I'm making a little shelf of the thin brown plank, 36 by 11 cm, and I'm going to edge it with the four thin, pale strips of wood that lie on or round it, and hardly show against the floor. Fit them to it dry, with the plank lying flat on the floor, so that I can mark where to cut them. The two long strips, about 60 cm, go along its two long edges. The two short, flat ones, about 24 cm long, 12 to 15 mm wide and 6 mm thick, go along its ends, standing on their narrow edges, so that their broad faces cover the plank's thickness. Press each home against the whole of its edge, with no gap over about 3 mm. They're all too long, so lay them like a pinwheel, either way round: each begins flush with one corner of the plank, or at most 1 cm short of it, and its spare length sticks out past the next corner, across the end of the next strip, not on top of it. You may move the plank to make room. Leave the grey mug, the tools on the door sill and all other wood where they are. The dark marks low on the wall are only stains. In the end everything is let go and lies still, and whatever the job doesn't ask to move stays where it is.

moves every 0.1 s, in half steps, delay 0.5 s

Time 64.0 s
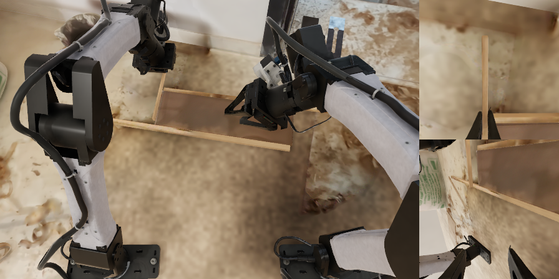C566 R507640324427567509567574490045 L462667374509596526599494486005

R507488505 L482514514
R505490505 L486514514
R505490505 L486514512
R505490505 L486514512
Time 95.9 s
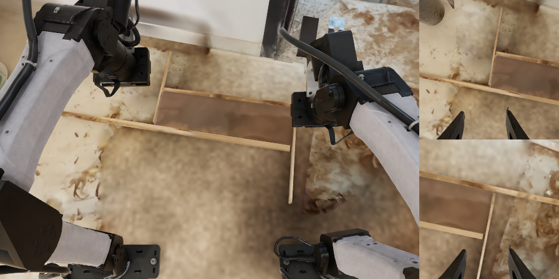C566 R546646326500593536600499501045 L455631342500593535600500500046

hold
hold
hold
hold
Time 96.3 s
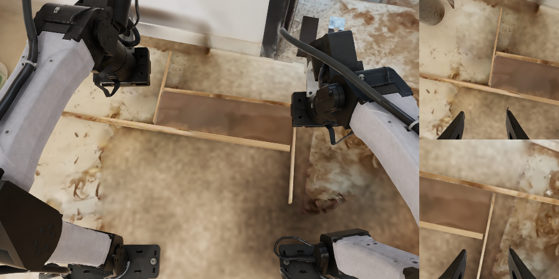C566 R546646326500593536600499501045 L455631342500593535600500500046

done
